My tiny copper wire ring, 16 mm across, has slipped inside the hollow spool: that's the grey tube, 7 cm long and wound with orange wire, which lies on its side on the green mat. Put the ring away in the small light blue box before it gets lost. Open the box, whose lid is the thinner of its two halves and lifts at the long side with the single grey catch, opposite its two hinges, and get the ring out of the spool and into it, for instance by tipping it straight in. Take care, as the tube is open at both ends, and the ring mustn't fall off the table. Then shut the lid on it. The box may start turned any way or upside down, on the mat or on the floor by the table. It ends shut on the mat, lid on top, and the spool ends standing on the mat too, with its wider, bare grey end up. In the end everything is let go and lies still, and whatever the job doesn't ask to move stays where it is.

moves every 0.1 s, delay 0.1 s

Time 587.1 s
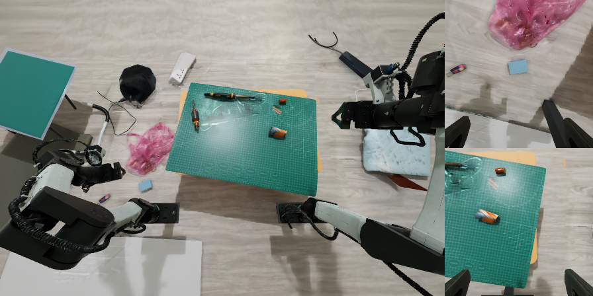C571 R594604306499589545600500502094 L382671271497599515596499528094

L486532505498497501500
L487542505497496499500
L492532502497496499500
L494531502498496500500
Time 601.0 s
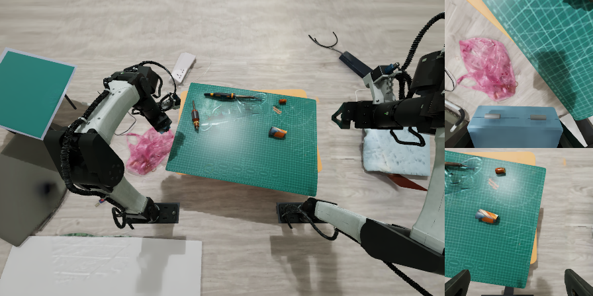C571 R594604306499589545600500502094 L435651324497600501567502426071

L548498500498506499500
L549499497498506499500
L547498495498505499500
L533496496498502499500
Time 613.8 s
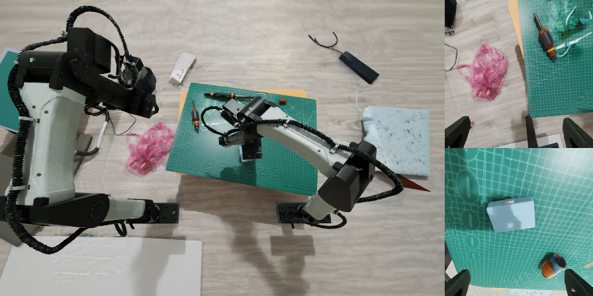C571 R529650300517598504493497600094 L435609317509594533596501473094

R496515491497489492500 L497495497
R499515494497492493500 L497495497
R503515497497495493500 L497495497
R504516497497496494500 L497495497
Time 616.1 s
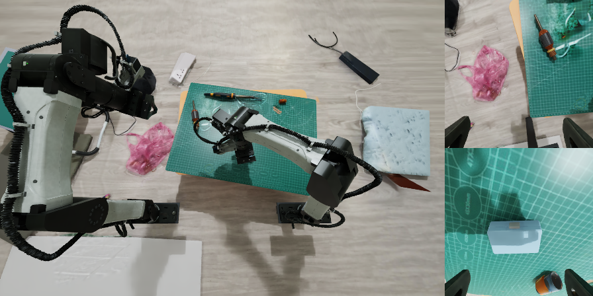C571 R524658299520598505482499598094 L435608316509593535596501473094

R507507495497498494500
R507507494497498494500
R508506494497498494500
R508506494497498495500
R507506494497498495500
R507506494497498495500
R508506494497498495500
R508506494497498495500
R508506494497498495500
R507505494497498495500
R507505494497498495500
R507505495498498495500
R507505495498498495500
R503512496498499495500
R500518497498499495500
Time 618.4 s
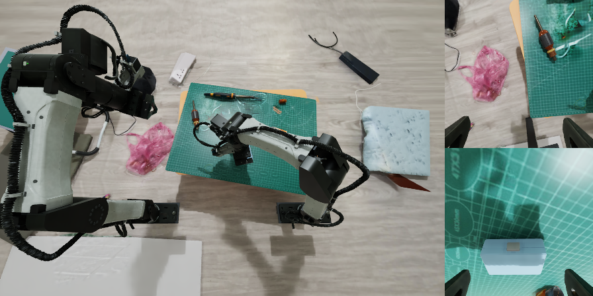C571 R523666299522598504481500598094 L435608316509593535596501473094

R504515497499500496500
R504511496499500496500
R504508496499500497500
R504506497499501497500
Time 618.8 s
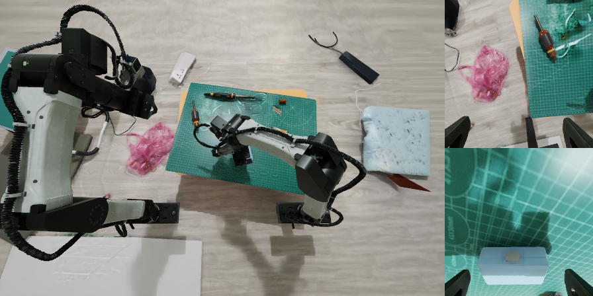C571 R522669299522598504481500598094 L435608316509593535596501473094

R505506496499501496500
R505505496498501496500
R506505496498501496500
R506505496498501496500
R505504496499501496500
R505504496499501496500
R505504496499501496500
R505504496499501496500
R506504496499501496500
R505504496498501497500
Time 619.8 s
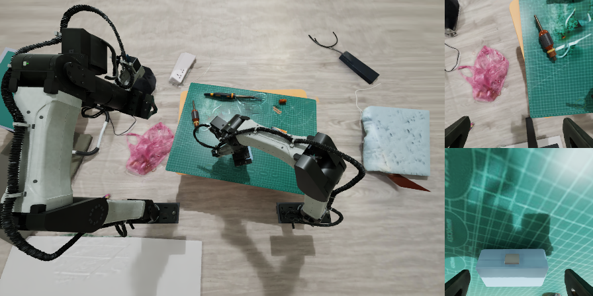C571 R522669299522597505481500598094 L435608316509593535596501473094

R505503497498501497500
R505502497499501497500
R505502497
R505501497
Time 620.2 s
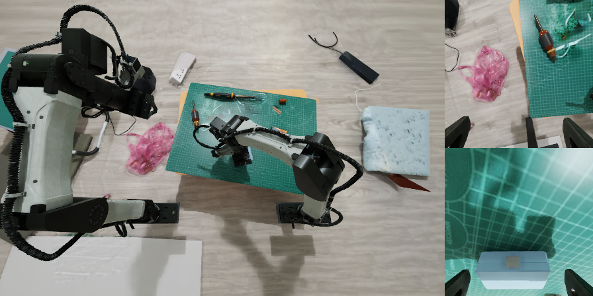C571 R522670299523597504481500598094 L435608316509593535596501473094

R505501497
R505501497
R505501497
R504501497
R504501497
R503500497
R503500497
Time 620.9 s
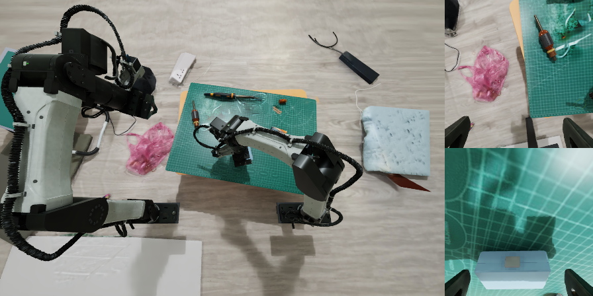C571 R523670299524597505482500598094 L435608316509593535596501473094

R503500497
R503500497498500499495
R503500497498499499495
R503500497498499499492
R503500497498500499492
R503500497498500499492
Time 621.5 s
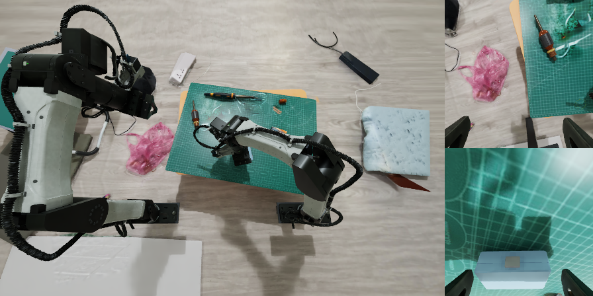C571 R523670299524597505482500598086 L435608316509593535596501473094

R503500497498499499492
R503500497498499499492
R503500497498500499492
R503500497498500499492
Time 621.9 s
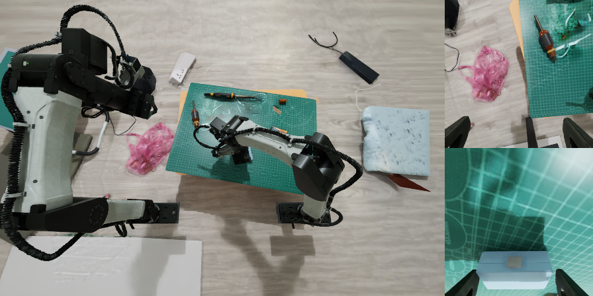C571 R523670299524597504482500598075 L435608316509593535596501473094

R503500497498500499492
R502500497499500499492
R502500497499500499495
R502500498499500499495
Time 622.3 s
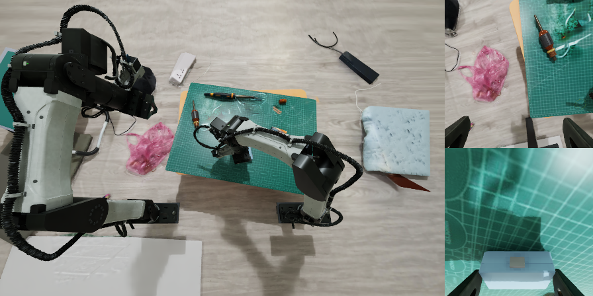C571 R523670299524597504482500598071 L435608316509593535596501473094

R496496498498499506506
R489492499497499513500
R489487499496499519500
R488481499495499525500
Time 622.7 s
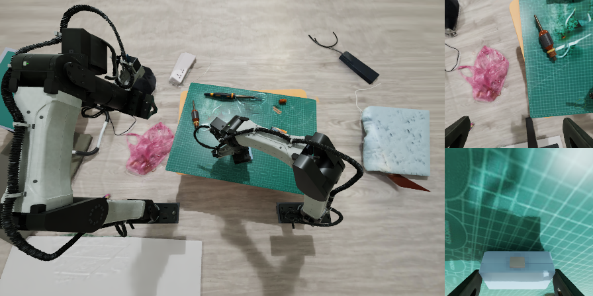C571 R523670299523597504481500598070 L435608316509593535596501473094

R488476500495499529500
R487473501495498531500
R486472504497497532500
R484473507499497533500
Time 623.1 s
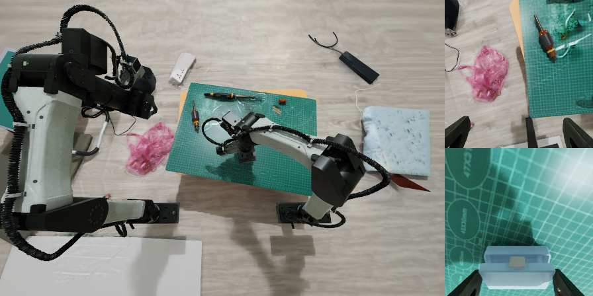C571 R525667297502600496484505599070 L435608316509593535596501473094

R484474507500497534500
R485475507501496534500
R485474508502496535500
R485472509503496535500
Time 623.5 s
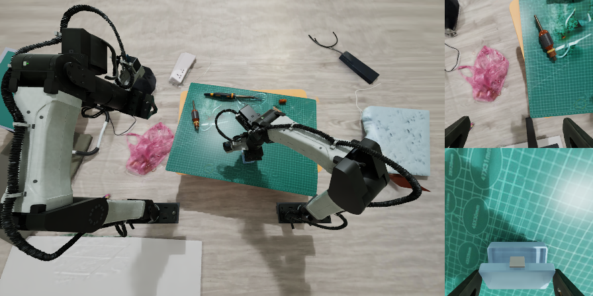C571 R527665297483598491486507599070 L435608316509593535596501473094

R485471510504495535500
R486471510504495536500
R487471509505495536500
R488470509505495536500
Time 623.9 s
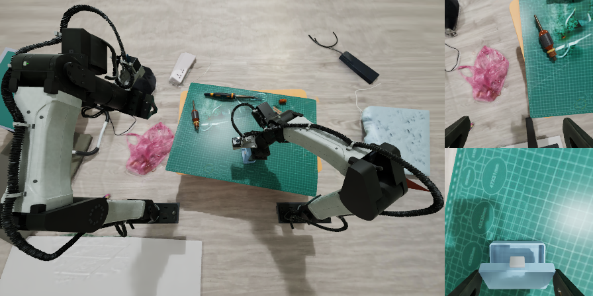C571 R528664297460591487487508599070 L435608316509593535596501473094

R489470508506495536500
R490470508506495536500
R493472506507496536500
R495474506507496535500
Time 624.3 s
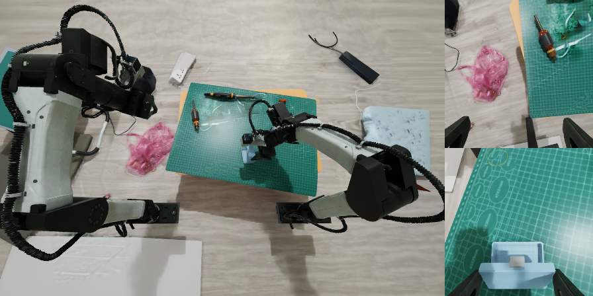C571 R530662298440578485487509599070 L435608316509593535596501473094

R493475506508495528500
R493477505508495526500
R494479506508496526500
R497483506507497526500
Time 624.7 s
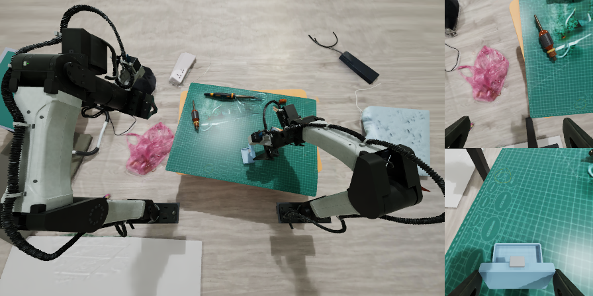C571 R532660297426565485485506599071 L435608316509593535596501473094

R499485507506498526500
R498485508506497526500
R498484508506498526500
R497483507507498521500
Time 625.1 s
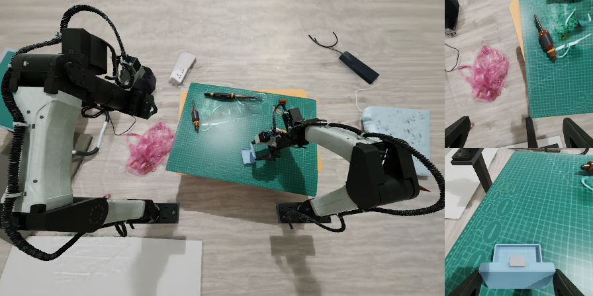C571 R533661298416552484485506599071 L435608316509593535596501473094

R496483506508498516500
R495484505508498512500
R495484505507499511500
R496485505506499510500
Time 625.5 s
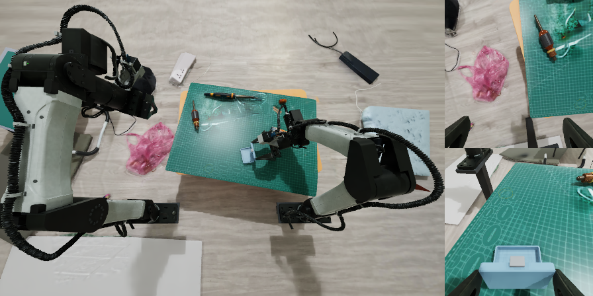C571 R533661298413546483483504598071 L435608316509593535596501473094

R496485505505500510500
R496486505505500510500
R496486505505500510500
R496486505505500510500
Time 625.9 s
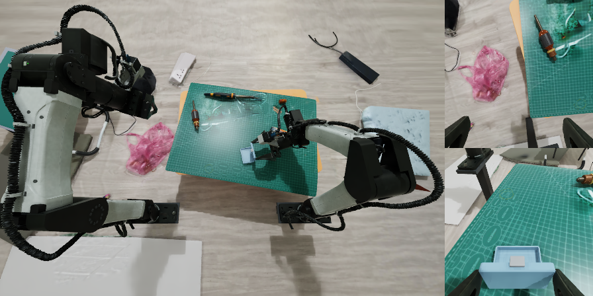C571 R533661298413546483483503598071 L435608316509593535596501473094

R496486506505500509500
R496486506505500509500
R497486506505500509500
R497486506505500509500
R496486506505500509500
R496486506505500509500
R497486506505500509500
R497486506505500509500
R497486506505500509500
R496486506505500509500
R496486506505500509500
R497487506505500508500
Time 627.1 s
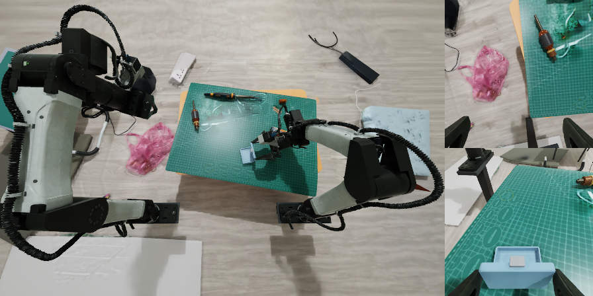C571 R533660298412545483483503598071 L435608316509593535596501473094

R497488506505500508500
R497488506505500508500
R497488506505500508500
R498489506505500507500
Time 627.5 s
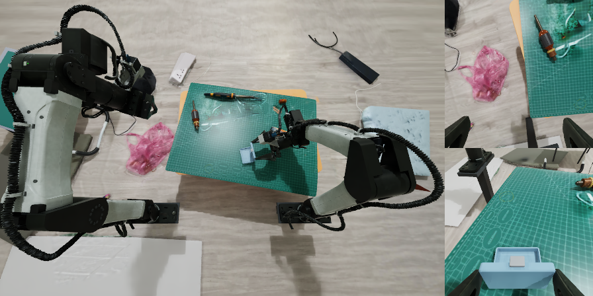C571 R533660298412544483483502598071 L435608316509593535596501473094

R498489506504500507500
R498489506504500507500
R497491505504500507500
R497493505504500507500
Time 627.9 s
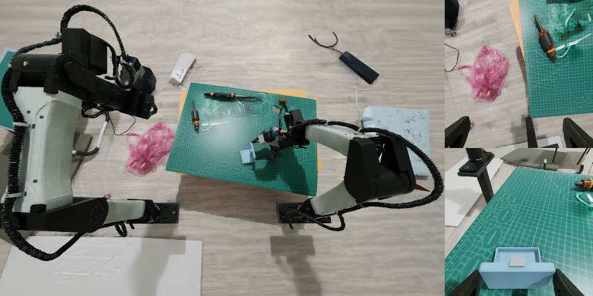C571 R533660298412544483482502598071 L435608316509593535596501473094

R497493505504500507514
R497493505504500507512
R497492505504500507507
R498491505504500506500
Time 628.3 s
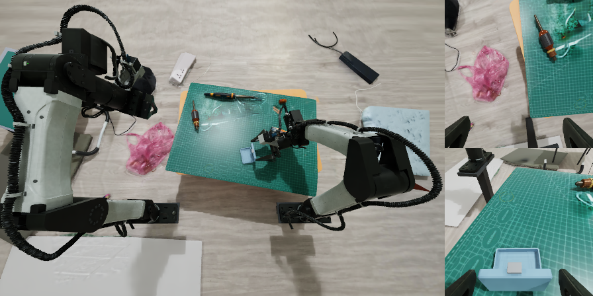C571 R533660298411543483482502598082 L435608316509593535596501473094

R498491505504500506500
R498491505504500506500
R498491505504501506512
R498491505504501506512
R498491505504501506507
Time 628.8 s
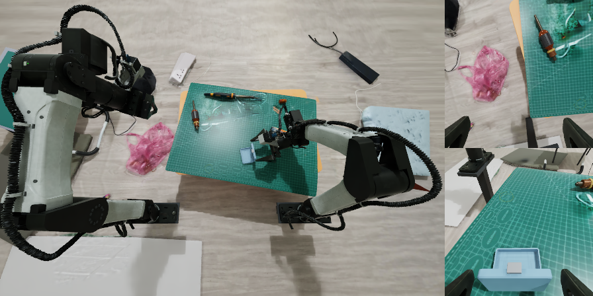C571 R533660298411543483482502598090 L435608316509593535596501473094

R498491505504500506500
R498490505504500506500
R498490505503501506500
R498489505503501506500
R498487505503501506500
R502474503503501506500
R506461501503501506500
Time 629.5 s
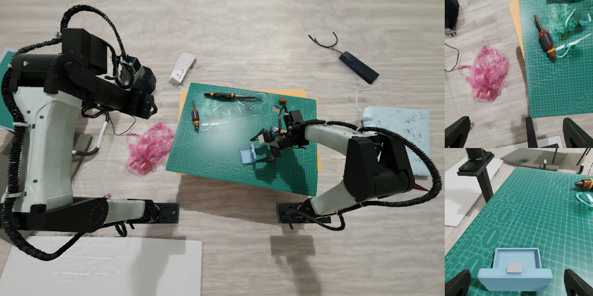C571 R533661298411543483482501598093 L435608316509593535596501473094

R509460504502501501500
R509461509502500496500
R509474511500500490500
R511488509497500485500
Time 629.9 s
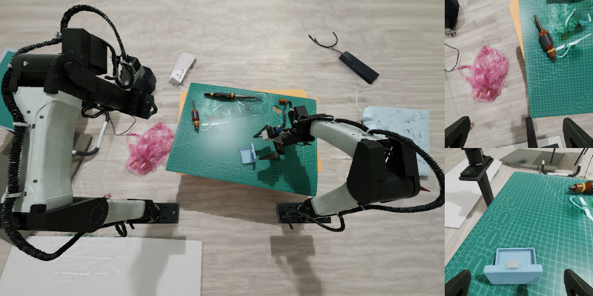C571 R535654300412545484483503599093 L435608316509593535596501473094

R513499507495501480500
R514505508493501477500
R514508509491502475500
R515510509490503473500
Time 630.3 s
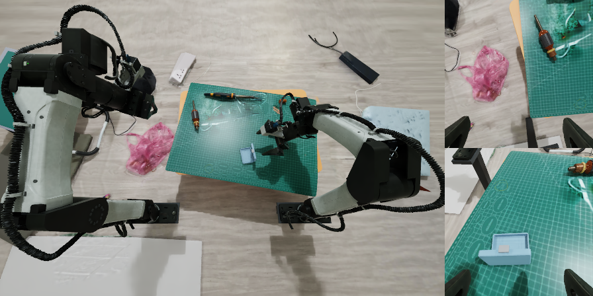C571 R539654304422560483485507599093 L435608316509593535596501473094

R515509507490503473500
R517507507491504472500
R519505509493505472500
R521504509494505471500
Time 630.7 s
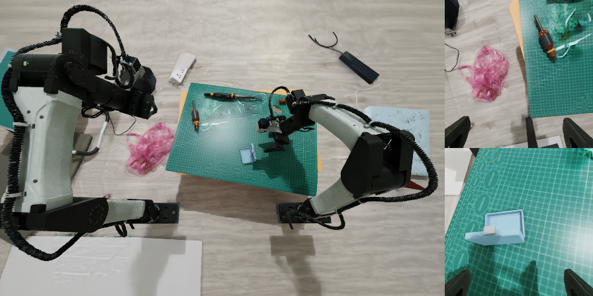C571 R543658308440577480490517598093 L435608316509593535596501473094

R523502510495506471500
R524500510495506471500
R525498510497506471500
R525496510498506471500
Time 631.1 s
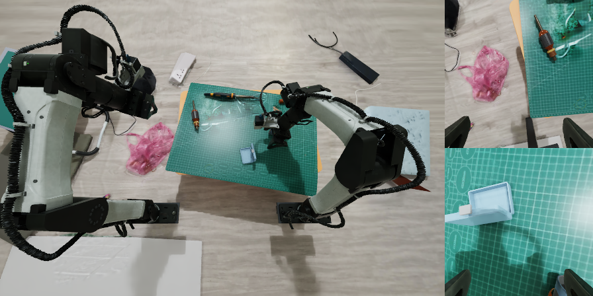C571 R549659312462590480499521598093 L435608316509593535596501473094

R525493511499507471500
R526491512500507471500
R527488513502507470500
R528486513503507470500
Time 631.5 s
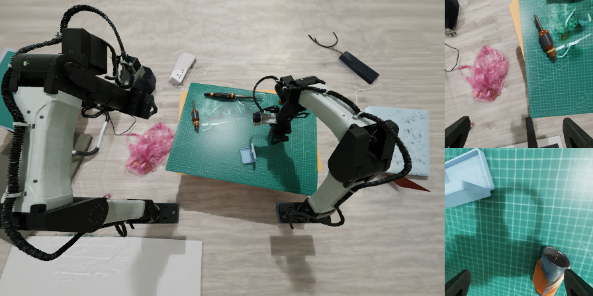C571 R554658317486597482509519598093 L435608316509593535596501473094

R526484514504506470500
R525483515505506471500
R520487509503505478500
R518489508503505480500
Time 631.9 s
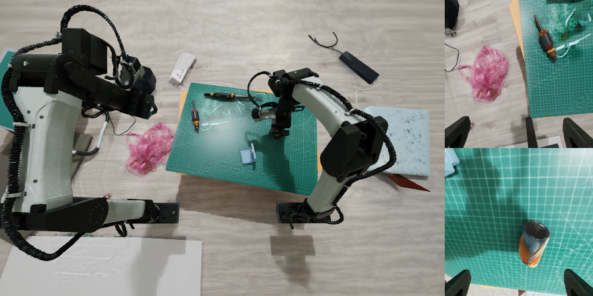C571 R560655323512598488518510598093 L435608316509593535596501473094

R517490508503505480500
R513491508503503484500
R509495504503502488500
R507498501502502492500
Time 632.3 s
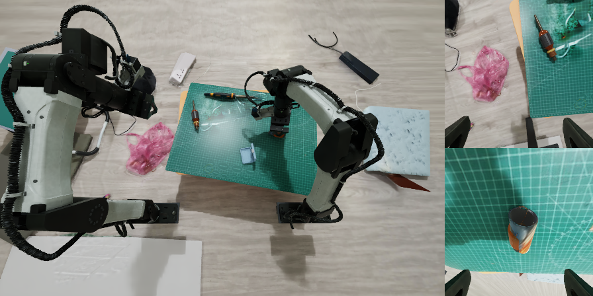C571 R563655325525596489522505597093 L435608316509593535596501473094

R505501501502502493500
R503504501501501494500
R502507500501501494500
R502509500501501495500
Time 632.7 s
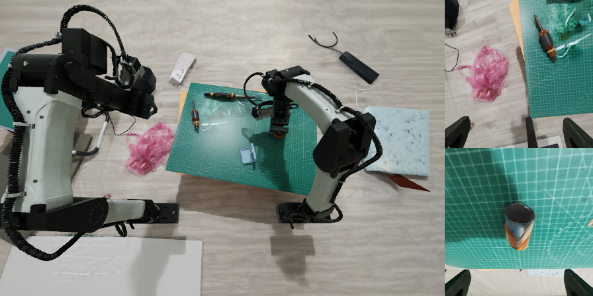C571 R563655325528595490523504597093 L435608316509593535596501473094

R502507501501501496500
R501504504502500497500
R501502506503500497500
R501501506503500498500
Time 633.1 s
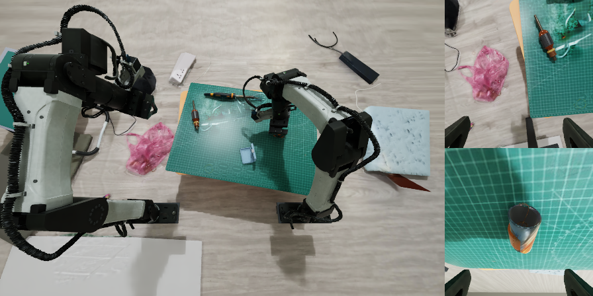C571 R563657324530595488524505597093 L435608316509593535596501473094

R500501506503500498500
R500501506503500498500
R500501506503500498500
R500501506503500498500
R500501506503500498500
R500500506503500498500
R500500505503500498500
R500499504
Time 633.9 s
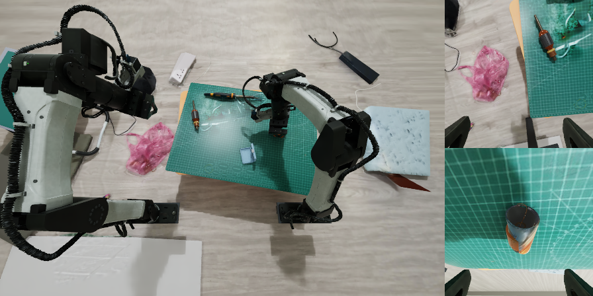C571 R564657324531594489523504597093 L434608316509593535596501473094

R500499503
R500499503
R500499502
R500499502
R500499502
R500499502
R500499502
R500499502
hold
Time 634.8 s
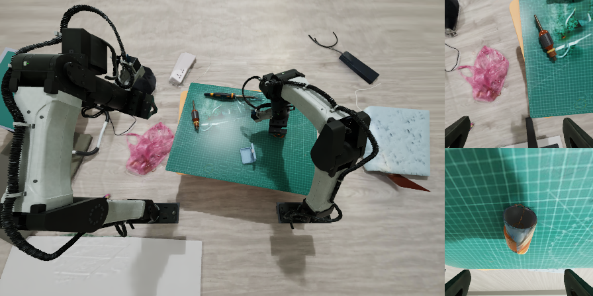C571 R564657325532594490524503597093 L434608316509593535596501473094

hold
hold
hold
R500510500500501500495
R500520500500501500495
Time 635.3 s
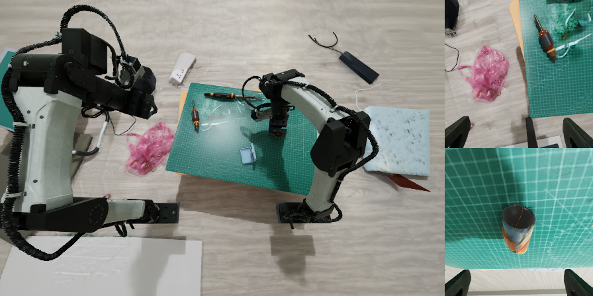C571 R564657325532594490524502597092 L434608316509593535596501473094

R500520499500501500492
R500523500500501500492
R499522501500501501492
R499520501500501501492
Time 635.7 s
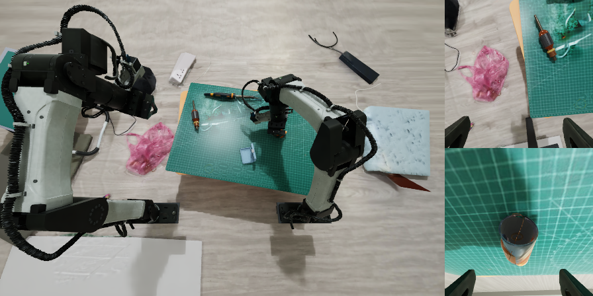C571 R564663325532594490525502597081 L434608316509593535596501473094

R500519500500501500492
R500516500500500501492
R500515500500500501495
R500511500
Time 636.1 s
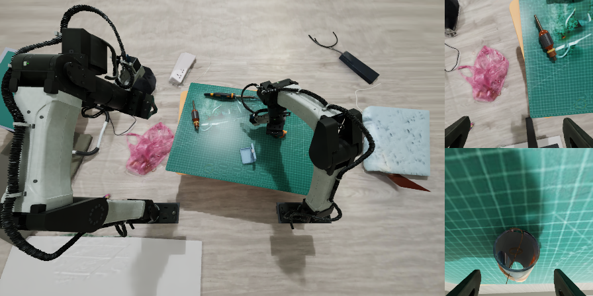C571 R564667325532594491525501597072 L434608316509593535596501473094

R500511500
R500511499
R501513498
R501513497
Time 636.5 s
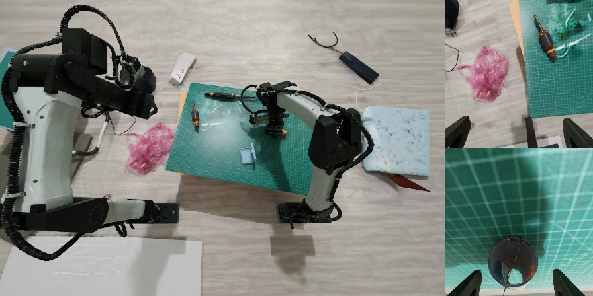C571 R563670326532594492525500597071 L434608316509593535596501473094

R501510497
R501506498
R501504498
R501504497
